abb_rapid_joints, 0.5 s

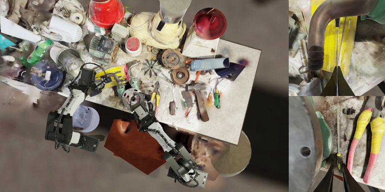R joints 55 112 68 -27 9 42, 260 16 15, 31 17 -94, 22 -97 -11, 21. L joints 4 94 48 -25 9 56, 328 308 27, 32 -14 -94, -77 -62 -18, 2. Camera 153 -19 1449, 13 4 -99, 29 -96 0
T_ROB_R: MoveAbsJ [55.0,112.3,68.2,-26.9,8.8,41.8], vmax, fine, tool0;
T_ROB_R: g_MoveTo 20.6;
T_ROB_L: MoveAbsJ [4.4,93.9,47.5,-25.2,9.4,55.9], vmax, fine, tool0;
T_ROB_L: g_MoveTo 2.0;

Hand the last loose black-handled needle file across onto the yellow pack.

T_ROB_R: MoveAbsJ [55.0,114.2,69.5,-27.7,8.4,41.9], vmax, fine, tool0;
T_ROB_R: g_MoveTo 20.5;
T_ROB_L: MoveAbsJ [2.9,94.6,48.1,-25.3,4.2,53.0], vmax, fine, tool0;
T_ROB_L: g_MoveTo 0.0;
